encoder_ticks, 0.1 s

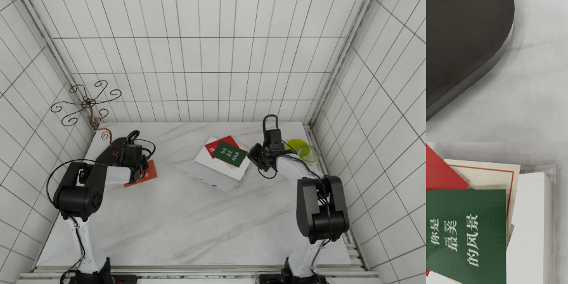R joints 6 102 69 -17 -14 47, 456 -217 96, 58 30 -76, -40 -71 -58, 30. L joints -6 119 61 16 -21 -20, 503 306 14, 73 27 -63, 37 -93 3, 31. Camera -116 -53 876, 65 0 -76, 0 -100 0
2115,3212,2828,1852,1887,2580,30,1981,3398,2739,2231,1811,1823,31

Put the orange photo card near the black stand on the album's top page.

2115,3212,2828,1852,1887,2580,31,1961,3382,2682,2212,1804,1820,32
